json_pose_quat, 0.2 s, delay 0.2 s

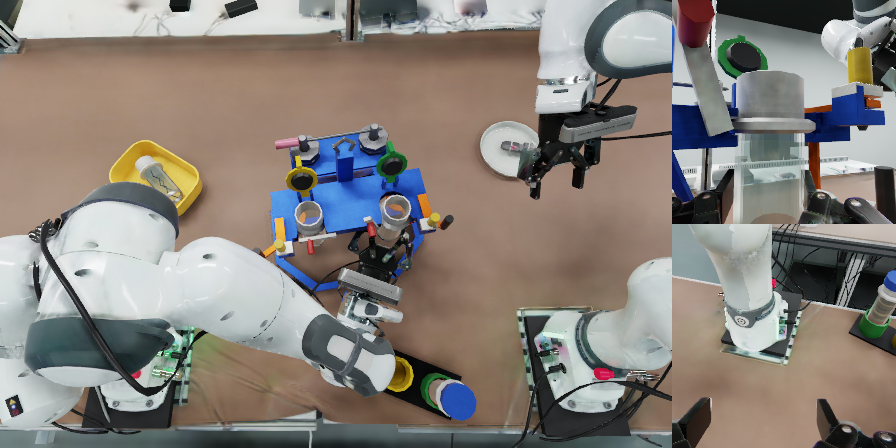R 273 -388 283, -69 -17 -71, -25 97 0, 84. L 246 -75 216, 92 -33 22, -34 -94 -1, 53. Camera -14 30 934, 33 2 -94, 0 -100 -2
{"right": {"position": [0.273, -0.388, 0.283], "rotation": [0.379, 0.116, -0.917, 0.045], "gripper": 0.084}, "left": {"position": [0.246, -0.075, 0.216], "rotation": [0.133, 0.614, -0.111, 0.770], "gripper": 0.053}}

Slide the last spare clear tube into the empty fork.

{"left": {"position": [0.262, -0.073, 0.216], "rotation": [0.135, 0.615, -0.110, 0.769], "gripper": 0.013}}
